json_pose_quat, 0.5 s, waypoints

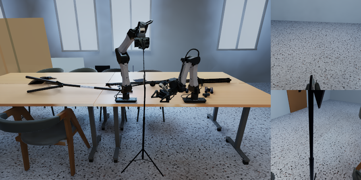R -248 55 132, -57 81 -16, 82 58 1, 92. L -302 157 506, -93 -10 -35, -10 99 -2, 3. Camera -1335 174 594, 94 3 -34, 3 -100 -1
{"right": {"position": [-0.248, 0.055, 0.132], "rotation": [0.575, -0.347, -0.676, -0.303], "gripper": 0.092}, "left": {"position": [-0.302, 0.157, 0.506], "rotation": [0.571, 0.035, -0.819, 0.039], "gripper": 0.003}}

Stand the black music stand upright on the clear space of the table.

{"right": {"position": [-0.281, 0.089, 0.093], "rotation": [0.596, -0.336, -0.661, -0.310]}, "left": {"position": [-0.320, 0.167, 0.508], "rotation": [0.564, 0.000, -0.825, -0.008], "gripper": 0.000}}
